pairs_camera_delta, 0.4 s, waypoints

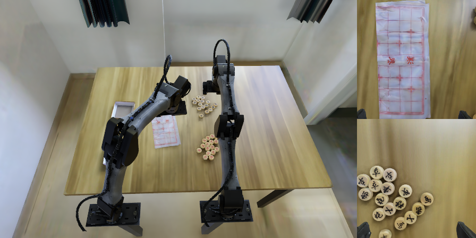R 190 -137 1100, -2 28 96, 100 1 1, 92. L -38 -33 960, -7 20 98, 99 -10 9, 92. Camera 932, 2 -56 -83

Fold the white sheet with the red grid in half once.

R: position x=+36 y=-12 z=-160 rotation rx=+5.3 ry=-0.4 rz=-0.3 grip=+1 | L: position x=+0 y=+0 z=+0 grip=+1
